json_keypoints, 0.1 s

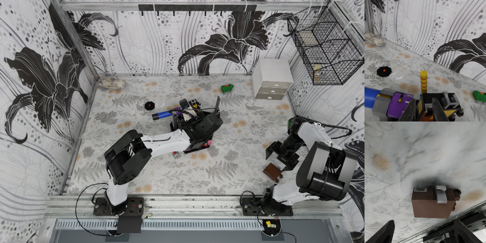R 167 -363 64, -22 13 -97, -74 -67 8, 75. L 375 28 192, 93 31 -21, 36 -89 27, 19. Camera -125 39 903, 52 1 -86, 0 -100 -1
{"right": {"points": [193.8, -379.2, 179.7, 202.6, -331.4, 60.1, 131.9, -394.9, 67.6]}, "left": {"points": [264.0, -9.1, 217.5, 382.4, 10.2, 197.8, 368.4, 45.3, 187.0]}}

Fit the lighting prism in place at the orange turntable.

{"right": {"points": [183.6, -379.7, 177.2, 190.4, -332.9, 56.8, 119.0, -397.0, 66.5]}, "left": {"points": [264.0, -9.1, 217.4, 382.4, 10.2, 197.8, 368.3, 45.5, 186.9]}}
